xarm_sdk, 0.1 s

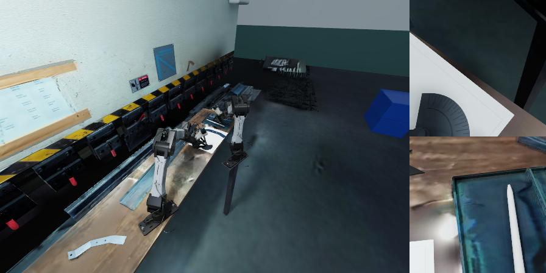R 391 -489 81, 80 9 -59, 18 -98 9, 32. L 205 -189 83, -38 -74 -56, -87 50 -7, 42. Camera -451 401 844, 58 -53 -62, -67 -74 0
right.set_servo_cartesian([391.3, -489.2, 81.3, 171.1, -53.2, 17.4])
right.set_gripper_position(293)
left.set_servo_cartesian([205.1, -189.1, 82.8, -172.8, -55.9, -125.8])
left.set_gripper_position(383)

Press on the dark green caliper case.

right.set_servo_cartesian([387.5, -481.1, 98.8, 168.8, -55.7, 20.8])
right.set_gripper_position(298)
left.set_servo_cartesian([200.0, -185.4, 112.2, -167.6, -57.6, -131.2])
left.set_gripper_position(390)
